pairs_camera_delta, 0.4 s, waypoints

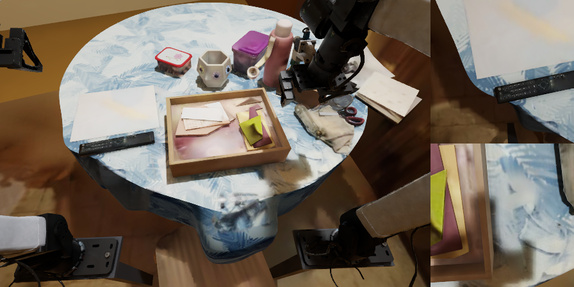R 212 -104 523, -3 42 91, 99 -10 8, 95. L -376 -141 394, -5 13 99, 100 -2 5, 95. Camera 547, 2 -58 -81

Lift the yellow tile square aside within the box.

R: position x=-90 y=+44 z=+87 rotation rx=-10.8 ry=-0.8 rz=-3.3
